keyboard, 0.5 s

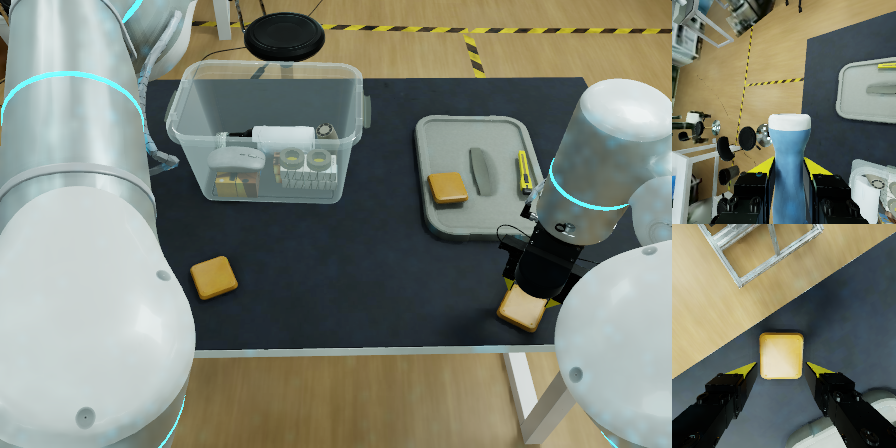R 317 747 493, 0 100 0, -85 0 53, 54. L 105 394 1011, 3 90 44, 10 44 -89, 29. Camera 795, 1 76 65, 100 -1 0

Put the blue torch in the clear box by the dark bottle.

R> x1 L> a38 f59 s45 k7 e6 j3 x29
